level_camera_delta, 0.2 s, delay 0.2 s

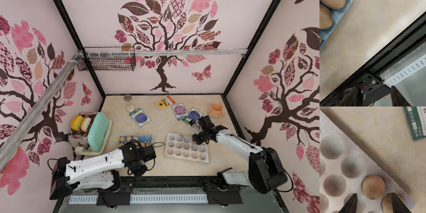R 240 809 396, -19 93 32, 82 -3 57, 49. L -124 767 184, -1 100 -1, 72 0 -70, 50. Camera 888, -1 77 64, 100 1 0

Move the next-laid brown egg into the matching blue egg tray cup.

R499518501492499497501 L500500500500500500499
